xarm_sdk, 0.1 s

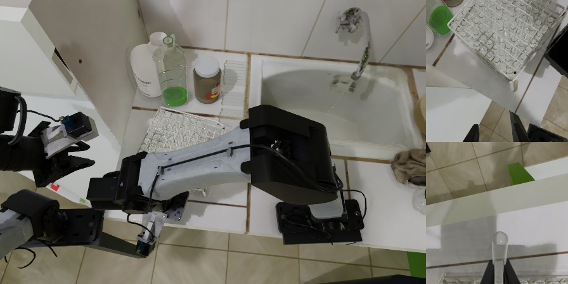R 46 43 22, 15 -9 -98, 38 93 -3, 10. L 112 197 164, 28 -52 -81, -93 -36 -9, 34. Camera -113 -43 685, 43 -3 -90, -4 -100 1
right.set_servo_cartesian([46.3, 42.5, 22.1, -178.2, 9.9, 158.1])
right.set_gripper_position(91)
left.set_servo_cartesian([112.2, 197.0, 164.4, -173.3, -35.8, -72.6])
left.set_gripper_position(303)

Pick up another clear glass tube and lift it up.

right.set_servo_cartesian([27.1, 48.5, 72.6, -178.5, 9.7, 157.6])
right.set_gripper_position(0)
left.set_servo_cartesian([112.0, 196.9, 164.3, -173.4, -35.8, -72.6])
left.set_gripper_position(307)
